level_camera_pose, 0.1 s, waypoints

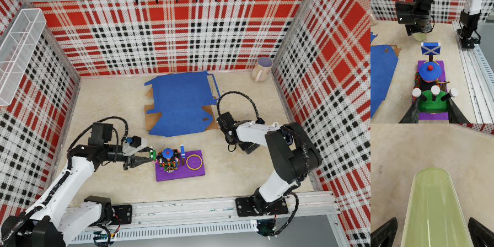R 294 831 425, 59 71 37, 51 2 -86, 94. L -132 692 281, 91 41 10, 12 -1 -99, 37. Camera 874, 0 86 52, 100 0 0
R574708356559571537551502414094 L467673320591541510512499401037

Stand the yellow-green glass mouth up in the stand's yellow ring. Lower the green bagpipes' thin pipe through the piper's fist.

R572709354556572540559499419094 L467675320592539510511500401026
